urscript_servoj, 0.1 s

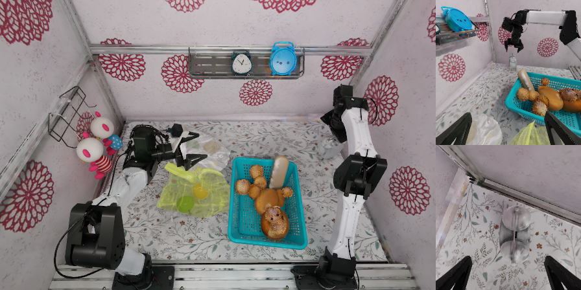R joints -11 137 143 -73 17 54, 521 -455 180, 31 -36 -88, -90 -40 -16, 89. L joints -5 86 55 15 66 16, 363 120 280, 31 -94 -11, -95 -31 -6, 91. Camera -127 61 885, 63 -1 -78, -1 -100 0
servoj([-0.1903, 2.3978, 2.4978, -1.2805, 0.2940, 0.9488]) # right
rq_move(10) # right
servoj([-0.0916, 1.5050, 0.9633, 0.2622, 1.1485, 0.2804]) # left
rq_move(3) # left

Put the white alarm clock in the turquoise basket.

servoj([-0.2110, 2.4197, 2.5337, -1.2645, 0.3097, 0.9686]) # right
rq_move(8) # right
rq_move(1) # left
